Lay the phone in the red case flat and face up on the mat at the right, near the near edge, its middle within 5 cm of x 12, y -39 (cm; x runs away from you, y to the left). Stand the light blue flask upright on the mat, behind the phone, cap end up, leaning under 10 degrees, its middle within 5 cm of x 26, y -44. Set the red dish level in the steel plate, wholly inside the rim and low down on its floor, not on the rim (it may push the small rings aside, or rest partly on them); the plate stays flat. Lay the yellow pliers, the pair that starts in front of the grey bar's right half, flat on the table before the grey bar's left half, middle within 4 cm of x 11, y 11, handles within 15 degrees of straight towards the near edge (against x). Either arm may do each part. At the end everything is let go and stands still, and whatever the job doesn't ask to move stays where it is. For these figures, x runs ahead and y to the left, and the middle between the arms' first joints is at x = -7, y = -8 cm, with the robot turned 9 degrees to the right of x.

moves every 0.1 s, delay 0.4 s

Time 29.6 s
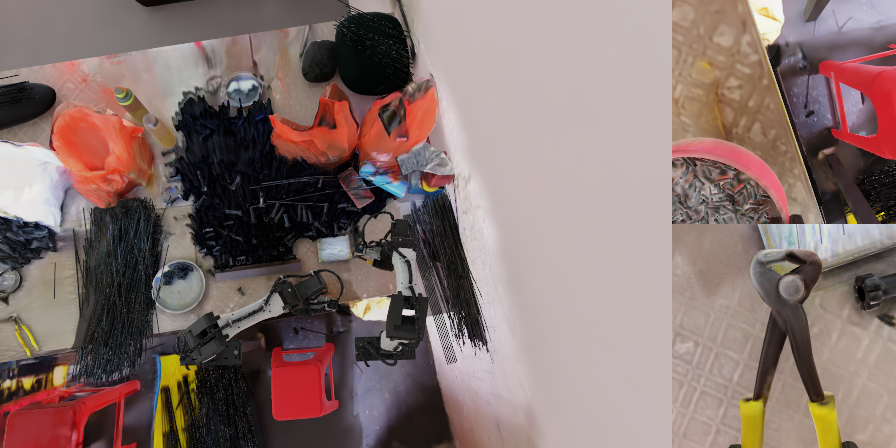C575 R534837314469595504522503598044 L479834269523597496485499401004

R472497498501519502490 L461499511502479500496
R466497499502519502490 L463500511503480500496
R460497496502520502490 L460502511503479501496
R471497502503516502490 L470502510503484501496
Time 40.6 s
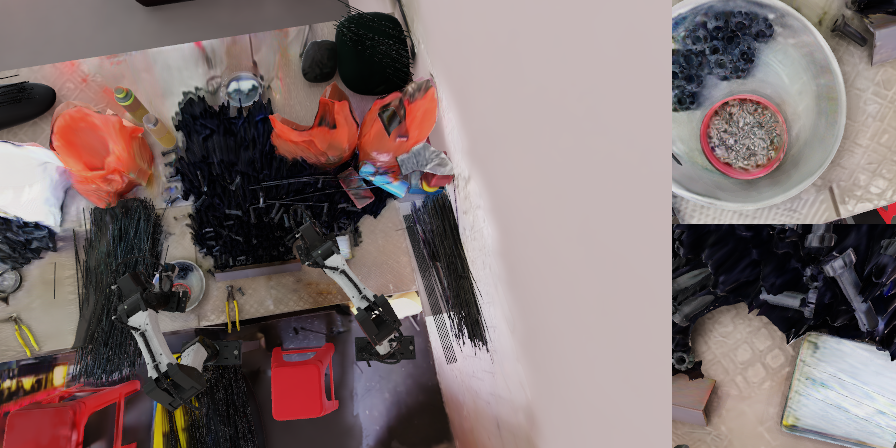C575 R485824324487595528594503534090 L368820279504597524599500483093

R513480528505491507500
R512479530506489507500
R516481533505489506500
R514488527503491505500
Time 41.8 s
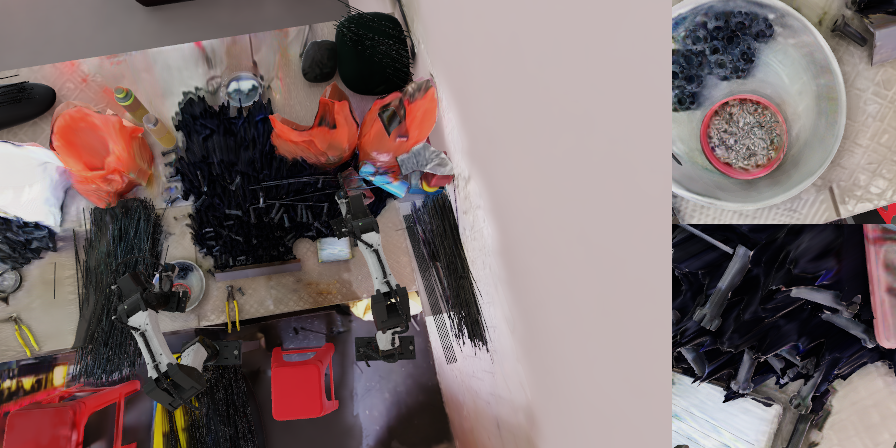C575 R513818346484593533590500543090 L368820279504597524599500483093

R514498519500491504500
R508498516500491505500
R506498516500491505500
R504499514500492505500
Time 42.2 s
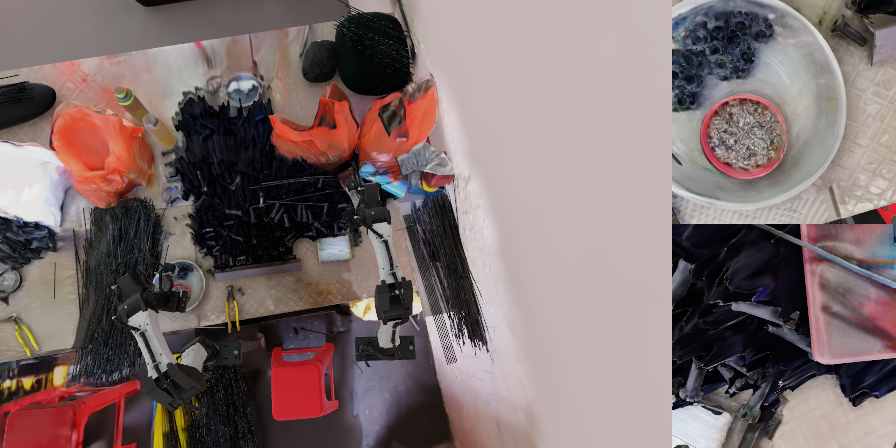C575 R523817354484593533589499546090 L368820279504597524599500483093

R503500511500493505500
R500500510500494506500
R498500509500494506500
R498499510500495506500
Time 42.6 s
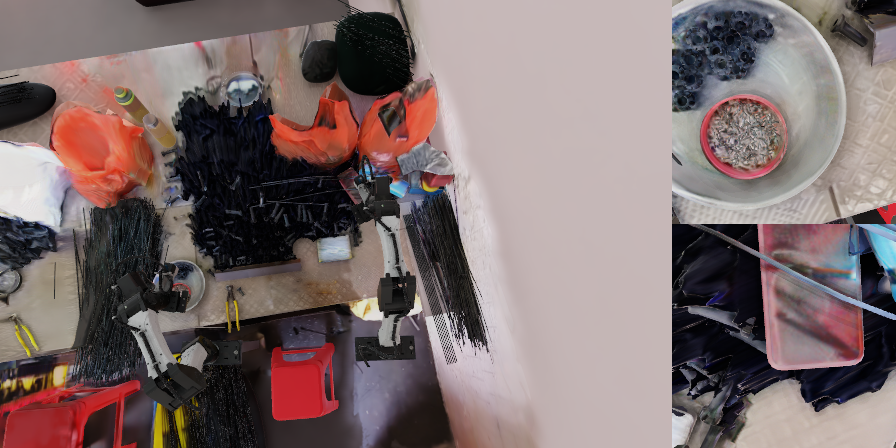C575 R529817359484593533587498549090 L368820279504597524599500483093

R498500510500495506500
R499500510500495506500
R497500509500495506500
R495501507500495506500
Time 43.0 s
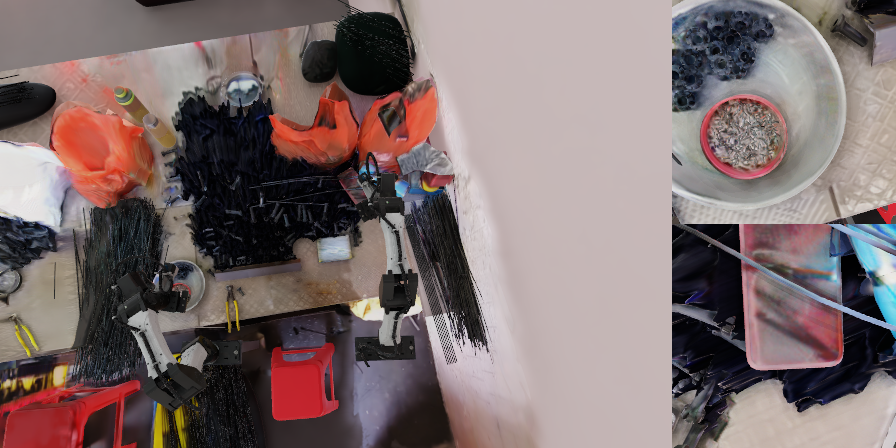C575 R532817360483593533586497551090 L368820279504597524599500483093

R493501505500496506500
R491501505500496506500
R492501505500496506500
R492501505500496506500
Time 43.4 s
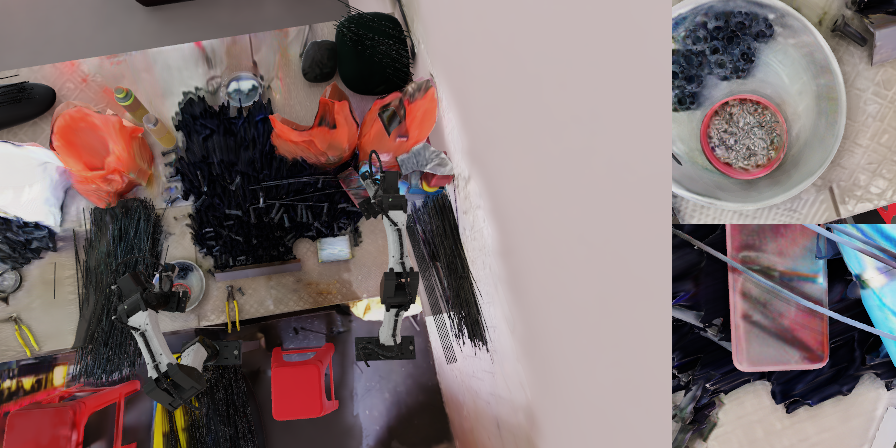C575 R534816362483593533586497552090 L368820279504597524599500483093

R493501504500497505500
R495500502500498504500
R496498501
R498498501
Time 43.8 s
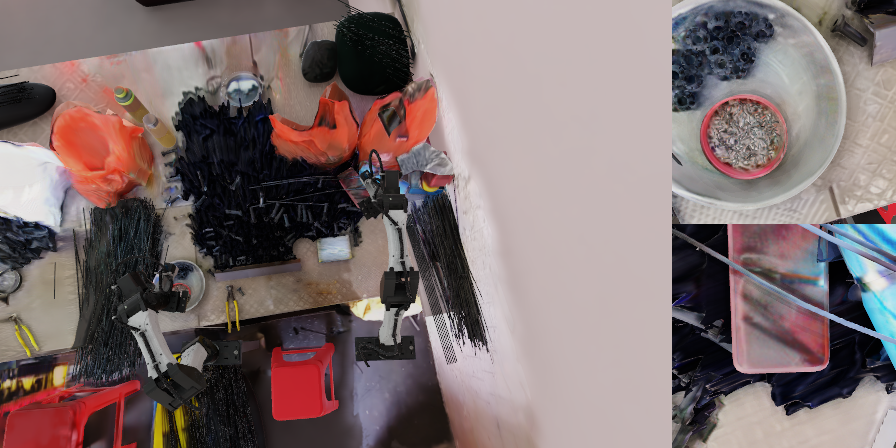C575 R533816363482593533585498553090 L368820279504597524599500483093

hold
hold
hold
hold
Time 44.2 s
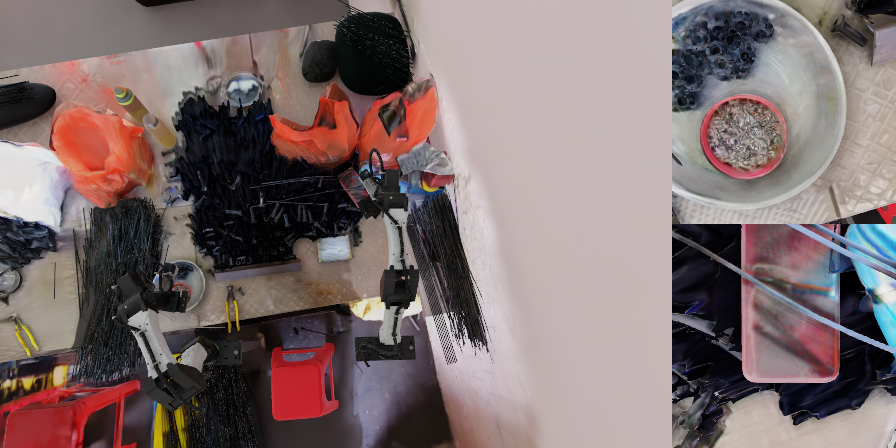C575 R532816363477592532584502555090 L368820279504597524599500483093

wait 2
R497514505
R493527511
R491537515
R492531514
R491527513
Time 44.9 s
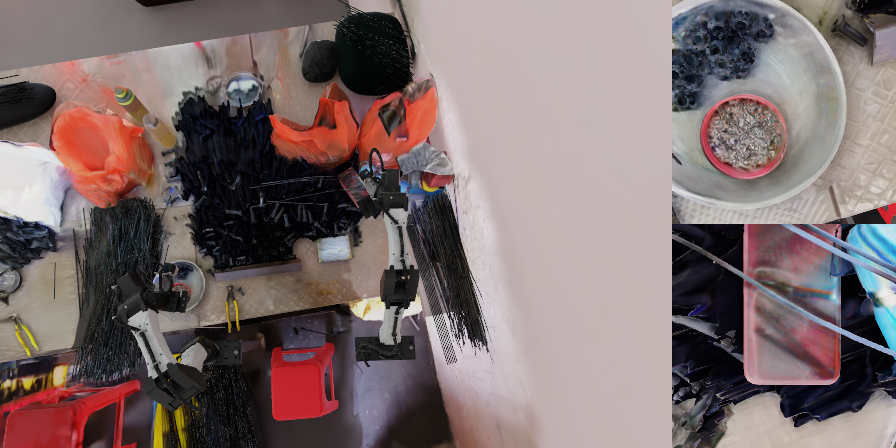C575 R532817364477592532584502555090 L368820279504597524599500483093

R489521514503501499500
R488520515504501499500
R489521513
R492519511
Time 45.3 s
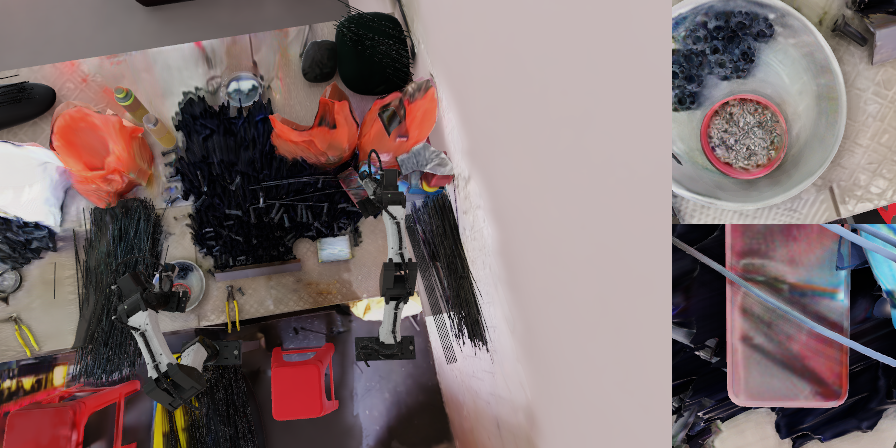C575 R532826366477593529584504555090 L368820279504597524599500483093

R494515509
R494514508
R494514507
R493515506
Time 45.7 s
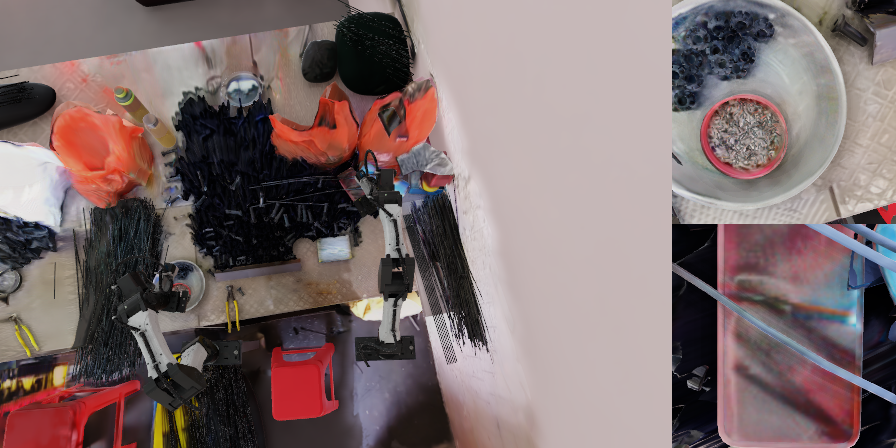C575 R529831369476592530583503556090 L368820279504597524599500483093

R493516506
R494514505
R495512504
R496509503
